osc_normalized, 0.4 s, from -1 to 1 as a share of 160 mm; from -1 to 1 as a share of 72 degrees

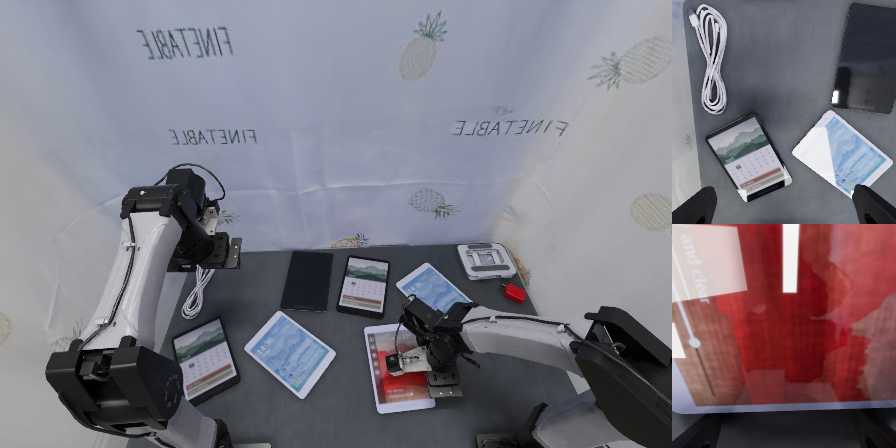R 163 -154 14, -1 -1 -100, 100 2 -1, 91. L 329 322 249, 23 1 -97, 1 -100 0, 92. Camera -76 54 812, 67 0 -74, -3 -100 -3

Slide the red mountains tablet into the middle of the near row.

[-0.004, 0.024, -0.004, -0.003, -0.001, -0.029, -1.00, 0.000, 0.000, 0.000, 0.000, 0.000, 0.000, -1.00]
